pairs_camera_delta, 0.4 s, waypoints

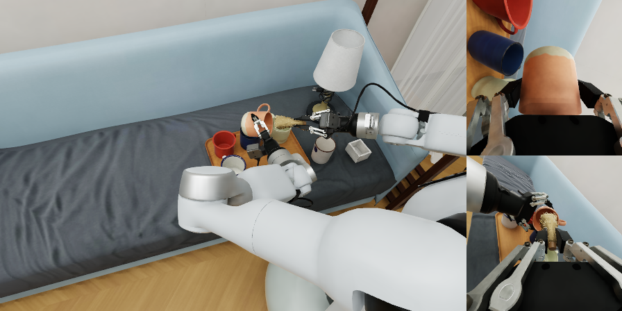R 202 -107 928, -87 -9 48, 11 -99 1, 19. L 80 -115 1013, -32 -65 69, -36 -59 -72, 88. Camera 974, 0 -55 -84

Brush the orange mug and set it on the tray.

R: position x=+0 y=+0 z=+2 rotation rx=+0.0 ry=+0.2 rz=+0.0 grip=-19 | L: position x=+1 y=-3 z=-2 rotation rx=+0.5 ry=+0.1 rz=+0.2 grip=-40
